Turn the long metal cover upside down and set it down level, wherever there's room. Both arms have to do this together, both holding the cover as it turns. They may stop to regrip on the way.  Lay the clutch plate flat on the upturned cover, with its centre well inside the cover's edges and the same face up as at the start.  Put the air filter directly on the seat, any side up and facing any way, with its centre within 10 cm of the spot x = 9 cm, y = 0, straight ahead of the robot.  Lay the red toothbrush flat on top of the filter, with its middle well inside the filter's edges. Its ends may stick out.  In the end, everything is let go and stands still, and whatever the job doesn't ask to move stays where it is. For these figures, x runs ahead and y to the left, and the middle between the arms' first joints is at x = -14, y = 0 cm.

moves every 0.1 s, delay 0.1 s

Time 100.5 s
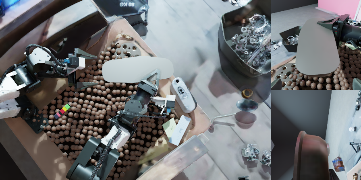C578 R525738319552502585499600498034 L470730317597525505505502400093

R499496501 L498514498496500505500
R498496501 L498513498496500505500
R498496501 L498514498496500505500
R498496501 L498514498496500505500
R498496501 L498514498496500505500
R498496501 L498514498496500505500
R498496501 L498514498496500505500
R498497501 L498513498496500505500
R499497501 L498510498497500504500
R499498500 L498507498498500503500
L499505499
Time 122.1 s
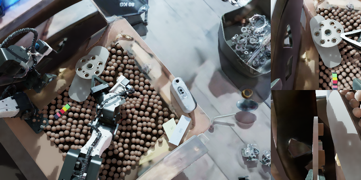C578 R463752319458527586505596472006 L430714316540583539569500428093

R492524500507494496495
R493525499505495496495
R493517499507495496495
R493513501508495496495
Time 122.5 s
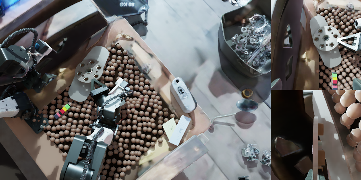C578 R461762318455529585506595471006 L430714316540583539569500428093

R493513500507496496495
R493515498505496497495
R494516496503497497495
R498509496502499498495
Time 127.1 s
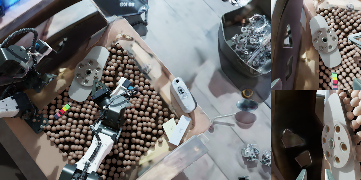C578 R467749314457537583528592473026 L430714316540583539569500428093

R535519478481488482508
R533521479485484482505
R530520482488481482507
R528515484492480483505
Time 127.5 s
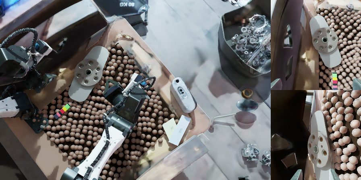C578 R484748311462556574552579467038 L430714316540583539569500428093

R527509485494479483507
R527507486495479483505
R528506486495478483508
R528507486495479483505
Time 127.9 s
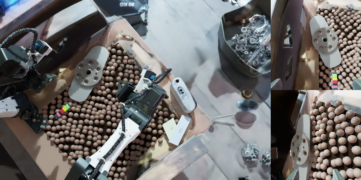C578 R495747310463563569571567477046 L430714316540583539569500428093

R530508485494480483507
R530509485494480483505
R531509485494480483508
R531509485493480483505
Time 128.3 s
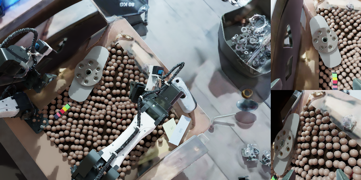C578 R509745310467569564588546496056 L430714316540583539569500428093

R530509484493481483507
R530509485493481484505
R530510484493481484507
R531510485493482484505
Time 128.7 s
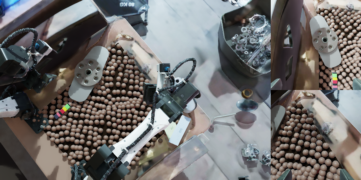C578 R522744309473575560596524512065 L430714316540583539569500428093

R531511484492482485508
R531510485492482485505
R531510485493482485507
R530511485493482486505
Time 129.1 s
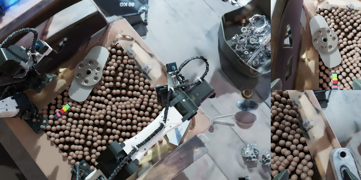C578 R535742309482580557596501529074 L430714316540583539569500428093

R531518485492482487508
R532526486491482487505
R520528486490487493500
R510538486489491498500
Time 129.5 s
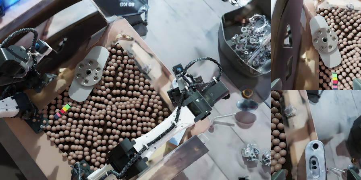C578 R548744308490583555588482544081 L430714316540583539569500428093

R503545488490494501500
R500539490491497503500
R501544491491498504500
R504544493492499504500
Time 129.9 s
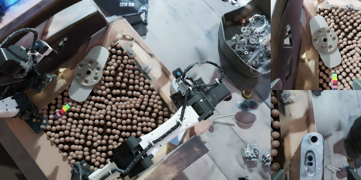C578 R549750306489585551585481550081 L430714316540583539569500428093

R505544493493500504500
R502539493493500504500
R497518494495501504500
R493499495498502504500
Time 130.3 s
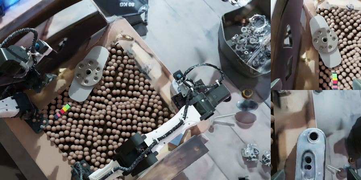C578 R551757306489586550584481551081 L430714316540583539569500428093

R492497495497502505500
R492498495497502505500
R492498495497502505500
R492498495497502505500
R492498495497502505500
R492498495497502505500
R493498495498502504500
R493498496498502504500
R495497496498501503500
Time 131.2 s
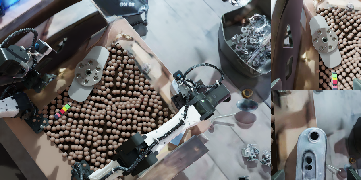C578 R551757306489586550584482551081 L430714316540583539569500428093

R495497496498501503500
R495497497499501503500
R496497498
R497497498
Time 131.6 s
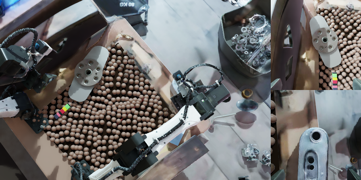C578 R550757306488586549585483551081 L430714316540583539569500428093

R497497498
R497497498
R497497498
R497497498
R497497498
R498497499
R499496500
R500496500
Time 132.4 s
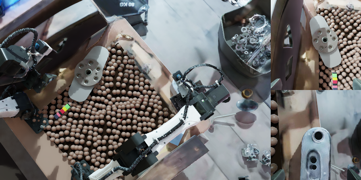C578 R549757305487586549585485550081 L430714316540583539569500428093

R500496500
R500497500
R500497500
R500497500
R500497500
R500497500
R500497500
R500497500
R500497500
R502512498500502500500
R503527496499504501500
R504537494499505501500
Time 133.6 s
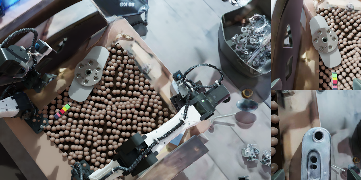C578 R549758305486586548586486550081 L430714316540583539569500428093

R508544498500504500500
R513545503501502497500
R512535505501501497500
R510535505
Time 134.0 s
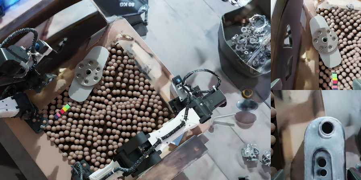C578 R549766303486587548588488547081 L430714316540583539569500428093

R507537503
R504537501498500501460
R502534499498500501460
R501530499498500501468
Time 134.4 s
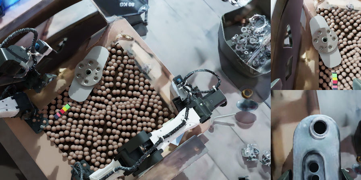C578 R551769304488586550587485547054 L430714316540583539569500428093

R501529498498500502477
R501529498498500502477
R501530498498500502477
R497506497
R494482495499500500490
R481465493499502500490
